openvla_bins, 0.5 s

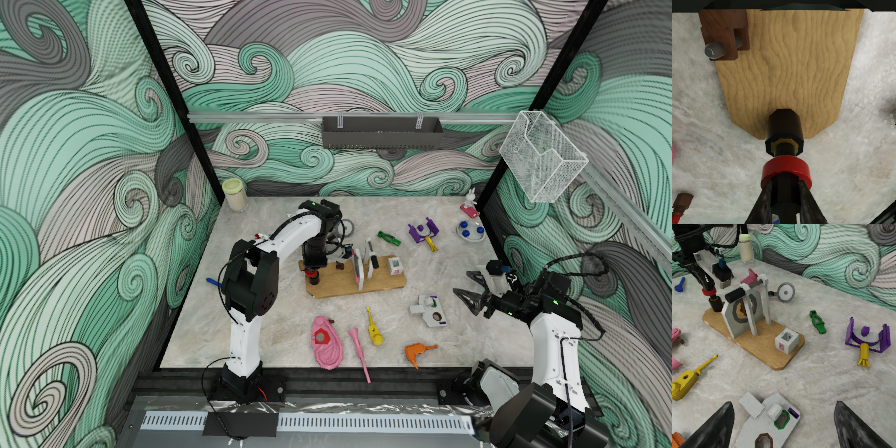R 347 160 740, -65 -27 71, 71 -53 46, 71. L -75 137 878, -13 65 74, 14 76 -64, 20. Camera 861, 0 -65 -76

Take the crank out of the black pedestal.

128 128 128 128 128 128 189 130 121 119 129 128 130 0
